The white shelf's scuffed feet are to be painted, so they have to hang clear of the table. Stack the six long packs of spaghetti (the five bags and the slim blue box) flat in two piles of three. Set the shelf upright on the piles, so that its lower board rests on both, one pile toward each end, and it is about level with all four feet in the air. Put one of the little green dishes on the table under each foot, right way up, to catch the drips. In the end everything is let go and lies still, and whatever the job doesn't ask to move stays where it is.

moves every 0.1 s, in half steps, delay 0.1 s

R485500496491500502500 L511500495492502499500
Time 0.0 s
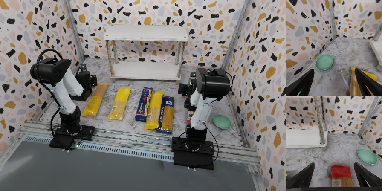C543 R572666450512525596599498488095 L408669467462521590593513536095

R472502493485500503500 L520500490486504498500
R449500488472502506500 L539496482474508495500
R437502485462506508500 L552498477462508493500
R429510480450510510500 L559506469450510492500
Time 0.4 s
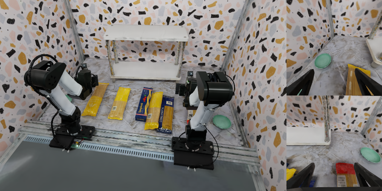C543 R563664449508533594600499492095 L414665466468527591595512530095

R433528470440514509500 L556526459438508496500
R439544461432518508494 L551542448430508499500
R443548453430520507494 L549546442428508500500
R442540451432520505494 L547538438432508498500
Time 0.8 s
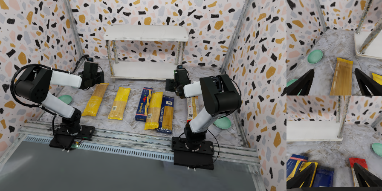C543 R548663448505555583600503493090 L426664462477550583597514518095

R442538451434518504500 L549528439435508496500
R442534448434518501500 L552526439435508496500
R441528447435516503500 L554524438435510496500
R439522448437516502500 L555520437435510496500
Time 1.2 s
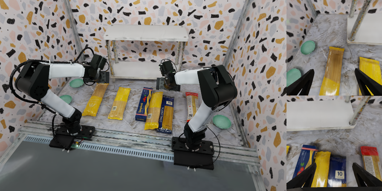C543 R536665446504575566599504490088 L435665457483570570599514509095

R438520446438514503500 L554516435438510496500
R433520445436512505494 L555512437439512495500
R430518442436512505494 L554508435439512495500
R456514450452510503500 L534508448453506497500
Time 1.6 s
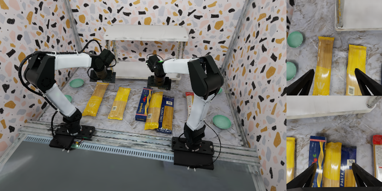C543 R521667443503591541599504485083 L447665450492588547599511497095

R462512448455510503500 L529506449457506499500
R468510449457508502500 L528504450460506500500
R458506459460506502500 L532500456462508498500
R468506466468504501500 L522498466470504500500
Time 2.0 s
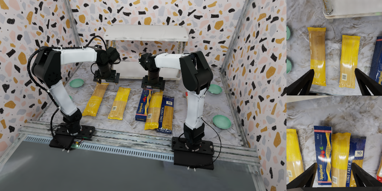C543 R514668440501597524598504481083 L453665445496595531599507491095

R477506465470504500500 L515500467473504500500
R482502469472504499500 L514498468476504501500
R480500473474504499500 L514498472478504501500
R481502471477502499500 L514498475480504500500
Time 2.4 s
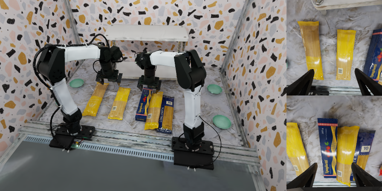C543 R509669439498599514598505480083 L456665442499598522599504488095

R486502471479502498500 L511498477481502501500
R487502472480502497500 L511496477482502503500
R486502478480502497500 L511496477482502503500
R486502478480502497500 L509496478482502503500
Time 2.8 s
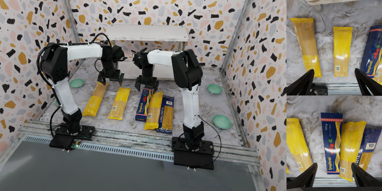C543 R506669437497600508598505479083 L459665441500599516599502486095

R493502480485502496500 L503498480485502503500
R500502480486502495500 L500498483490500503500
R503502480489500495500 L495498484491500504500
R503502483491500494500 L495498486494500505500
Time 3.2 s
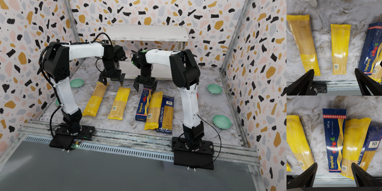C543 R505669436496600505598505478083 L460665440501599513599501486095

R504502485491500494500 L495498486494500505500
R505502486491500494500 L496496488494500505500
R505502489494500495500 L496496491495500504500
R503500490 L496498495
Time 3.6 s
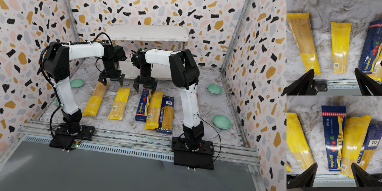C543 R505670435498600502598503478083 L460664439500599511599502485095

R502500493 L498500497
hold
hold
hold
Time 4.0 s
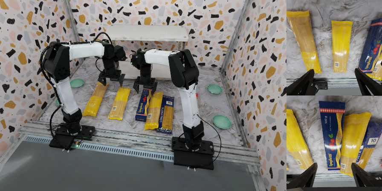C543 R505670434499600501598501479083 L459664438499600510599503485095

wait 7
R494522505
R486544508
R484572509500498500500
R485596503
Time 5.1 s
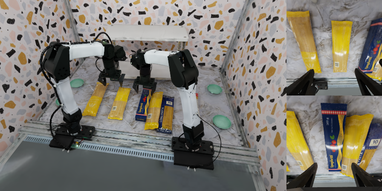C543 R503673436498600502598502478083 L459664438499600510599503485095

R490578500
R491562502
R492546503
R496540501
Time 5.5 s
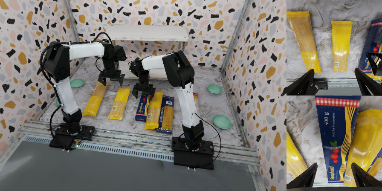C543 R502683436499600501598501479083 L459664438499600510599503485095

R499538498
R500530497
R501524494
R502518493499498498460
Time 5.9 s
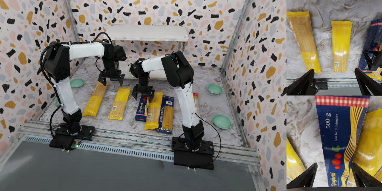C543 R502686437498600502598502479083 L459664438499600510599503485095

R504516492499498498460
R498516494498498501460
R497514492498498501460
R497514492498498501460
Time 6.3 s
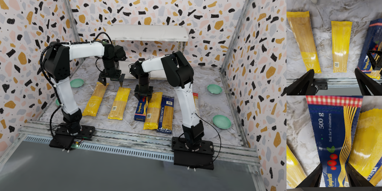C543 R503686436500600502598500479056 L459664439499599510599503485095

R498514494498498501460
R497490492
R497466492
R511442487
R522416486
R530400483
R555400474 L514502495
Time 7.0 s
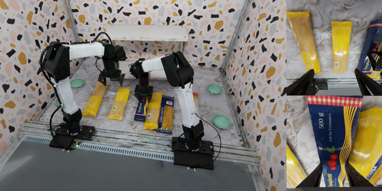C543 R503685435499600500598501480056 L459664439499599510599503485095

R581408468 L526504491
R604426463 L538506487498500501500
R588446465 L528506491
R581460468 L542506489497496500500
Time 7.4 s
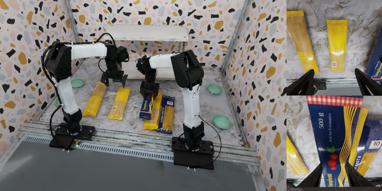C543 R515677431499600499597501477056 L465665437499600509598503483095

R575462474504494499490 L555508484
R583460471507494502490 L573508478496498501500
R569456482510494503490 L556510479
R568458485510494503490 L555510480496494501500
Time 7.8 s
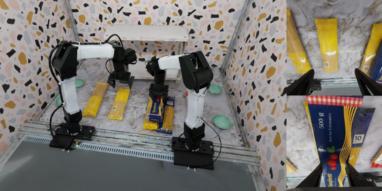C543 R527676426500600497597499477056 L476666434500600508598502481095

R570464481510492503490 L555510477494494502500
R581468472508492501490 L570510473494496502500
R568468477508494501490 L554510475495496504500
R567466480508492501490 L548512474494494505500
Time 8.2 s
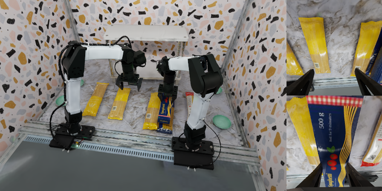C543 R539674422499600498597500476056 L488668431501600507598500480095

R571470478507492500490 L550510473494494505500
R584472468506492501490 L564512473494496505500
R570472473504492499490 L549512472494496505500
R569472472504490499490 L547514473493496508500
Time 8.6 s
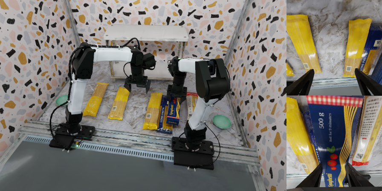C543 R551673419499600499597501475056 L500669428502600506598499480095

R570474471504488499490 L548512474493494508500
R576476464504490499490 L558514475493496508500
R564476468504490499490 L543516471493498508500
R533478478504488499490 L530516473493496510500
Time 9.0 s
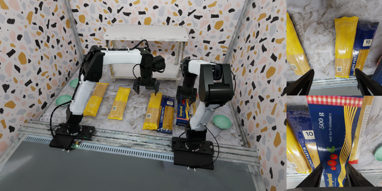C543 R562672415498600500597501474056 L511671425502600505598499480095

R513480488502488499490 L520512480494496509500
R502482493503490500490 L521508485494496509500
R502482493503494500490 L514510482494496509500
R501482494 L508512484494498509500
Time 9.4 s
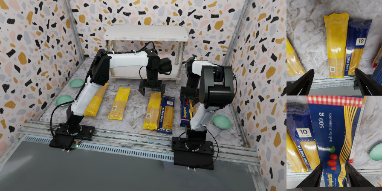C543 R563672414499600500598501478056 L518671423502600504598498480095

R501482494 L501512484494498509500
R501482494 L501512487494498509500
R500484497 L501510487496498508500
R498490501 L501510487496498508500
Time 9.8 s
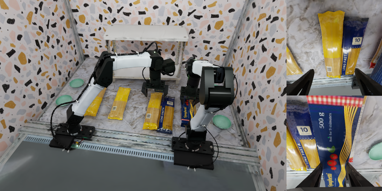C543 R563670413499600500598501480056 L521671422502600503598498480095

R499494506 L501512487494498509500
R500496507 L496510491496498508500
R502496509 L490512493497498510500
R500496507 L482510493497498510500
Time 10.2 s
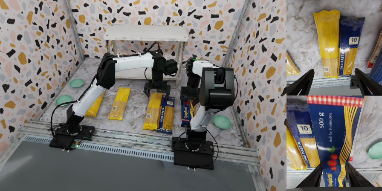C543 R563670413499600500598501480056 L523672421502600502598498480095

R500496507 L484510495497498510500
R501498504 L486510495497498510500
L486510495497498510500
L488510497498498507500
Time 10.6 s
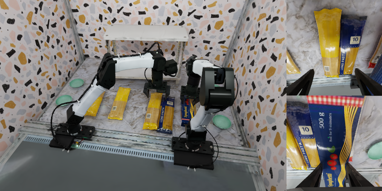C543 R563670413499600501598501480056 L522672420500600502598500481095

L490506497
L493502498
L494502499
L494502499
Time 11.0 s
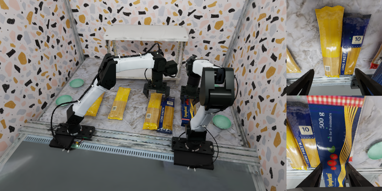C543 R563670413499600501598501480056 L521673420499600501598501481095

L496502498
L497502500
hold
hold
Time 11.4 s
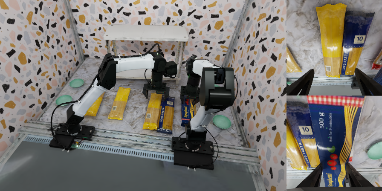C543 R563670413499600501598501480056 L521673420498600501598502482095

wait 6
L493518498502502499500
L485540493
L486560495500504497500
L506560501505504489500
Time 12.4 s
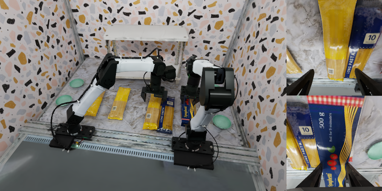C543 R563669413499600501598501480056 L515682418491600498598509481095

L522542509508504484500
L518528511507504482500
L512514516507504482500
L495502516506504488500
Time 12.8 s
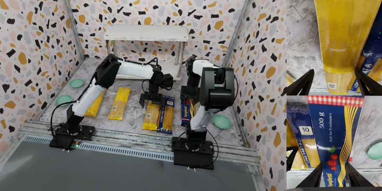C543 R563669413499600501598501480056 L515691417494600499598505481095

L483498517504504492500
L481500514504504495500
L476504515
L481510514
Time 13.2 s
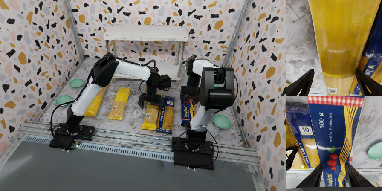C543 R563669413499600501598501480056 L513693417498600500598502480095

L486514515
L491508514
L492504513
L492500513
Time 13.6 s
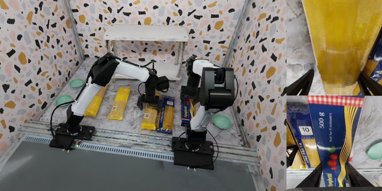C543 R563669413499600501598501480056 L513696418498600500598502480095

L492498513
L492496513503502500460
L492496513503502500460
L490496510501500502460
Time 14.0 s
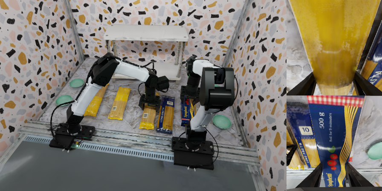C543 R563670413499600501598501480056 L513696418499600501598501479072

L493496508501500502460
L492496506501500502460
L494496505501500502460
L495484504
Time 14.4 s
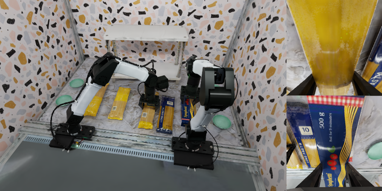C543 R563670413499600501598501480056 L512696419499600501598502478072

L498470501
L494442502
L491414502
L492394503
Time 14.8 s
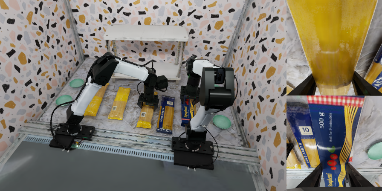C543 R563670413499600501598501480056 L508695420493600500598507479072

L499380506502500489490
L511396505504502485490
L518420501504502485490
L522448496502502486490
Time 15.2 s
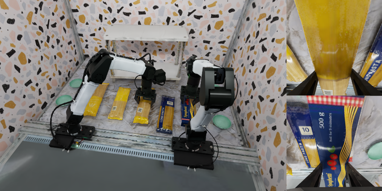C543 R563670413499600501598501480056 L506682421495600501598506480041

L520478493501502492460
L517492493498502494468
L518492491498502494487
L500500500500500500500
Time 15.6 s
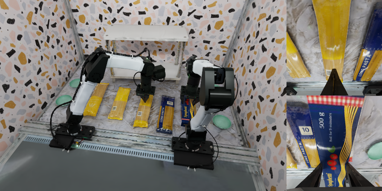C543 R563670413499600501598501480056 L506680421496600502598504480000

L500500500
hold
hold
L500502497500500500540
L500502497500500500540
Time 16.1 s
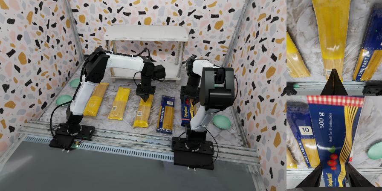C543 R563670413499600501598501480056 L506680421496600502598504480015

L502502499500500500540
L500502500500500500540
L500502500500500500540
L500502500500500500529
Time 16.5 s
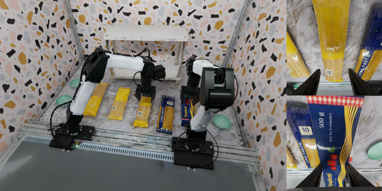C543 R563670413499600501598501480056 L506680421496600502598504480082

L500502500500500500513
L500502500500500500505
hold
hold
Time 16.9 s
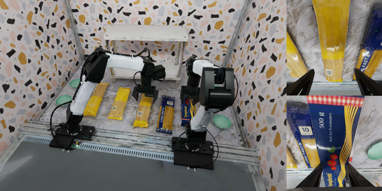C543 R563670413499600501598501480056 L506680421496600502598504480094

hold
L496518505499500498500
L494536512499502496500
L495558511
L502568513500502493500
L513562511501500492500
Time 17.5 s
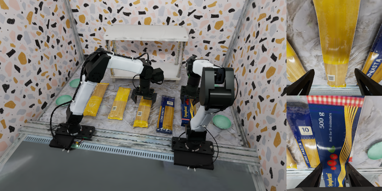C543 R563670413499600501598501480056 L503687422495600501598505480094

L518558507500500493500
L516550505
L510548503
L504540499
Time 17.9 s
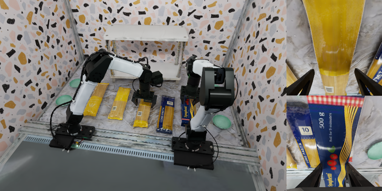C543 R563670413499600501598501480056 L505692423498600503598502480094

L502532499
L502524499496500501460
L498522497497500502460
L498522497495500504460
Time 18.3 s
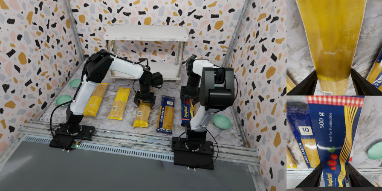C543 R563670413499600501598501480056 L506693423499600503598502480071

L498522497495500504460
L498522497495500504460
L498522497495500504460
L498510497
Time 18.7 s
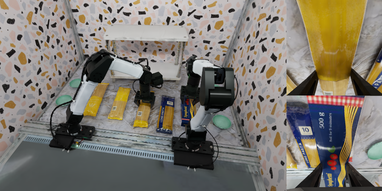C543 R563670413499600501598501480056 L506693423499600503598502480072

L498496497
L492468499
L486442501
L477422502
L476406505
L489412505501502492490
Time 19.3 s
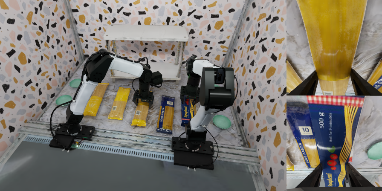C543 R563670413499600501598501480056 L501691423493600500598507480072

L501418504503502488490
L511426505505502486490
L512436503505502486490
L512440503503502488490
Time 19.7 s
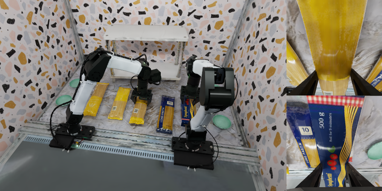C543 R563670413499600501598501480056 L500688423492600499598507480072

L512440503503500488490
L514444505503500488490
L511458505505500489490
L505480504
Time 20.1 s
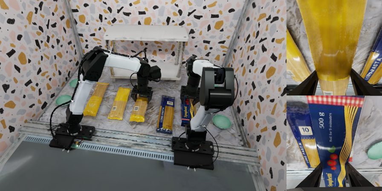C543 R563670413499600501598501480056 L502681424498600501598502479072

hold
L500512500
L500512500
L501512502
